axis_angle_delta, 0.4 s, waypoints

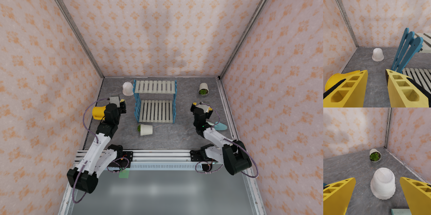R 324 -300 149, 88 -37 -29, -38 -92 0, 93. L 304 280 256, 95 9 -31, 9 -100 0, 35. Camera -160 -4 985, 50 0 -87, 0 -100 -1

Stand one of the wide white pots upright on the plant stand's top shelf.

right position: -0.1 -1.9 -4.1; rotation: 0.36 0.93 0.02 11.9; gripper: 9.3
left position: -3.0 3.2 -0.6; rotation: -0.01 1.00 0.02 14.3; gripper: 3.6
